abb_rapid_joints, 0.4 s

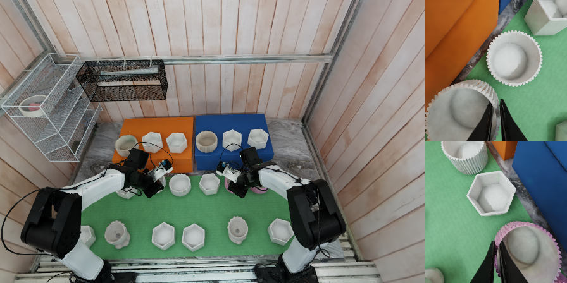R joints 17 96 55 -27 -23 -40, 323 -139 55, 22 48 -85, 88 -48 -4, 10. L joints -17 96 57 -28 16 32, 337 153 53, 27 -37 -89, -79 -61 1, 10. Camera -120 -64 885, 64 -1 -77, -3 -100 -1
T_ROB_R: MoveAbsJ [17.4,95.9,55.4,-27.4,-22.7,-39.9], vmax, fine, tool0;
T_ROB_R: g_MoveTo 9.6;
T_ROB_L: MoveAbsJ [-16.8,95.9,56.8,-28.1,16.2,31.5], vmax, fine, tool0;
T_ROB_L: g_MoveTo 9.6;

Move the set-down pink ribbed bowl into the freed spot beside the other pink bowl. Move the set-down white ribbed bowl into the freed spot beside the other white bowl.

T_ROB_R: MoveAbsJ [17.2,97.6,52.8,-21.6,-20.6,-39.2], vmax, fine, tool0;
T_ROB_R: g_MoveTo 3.6;
T_ROB_L: MoveAbsJ [-16.4,97.6,54.0,-24.4,16.5,32.2], vmax, fine, tool0;
T_ROB_L: g_MoveTo 3.8;
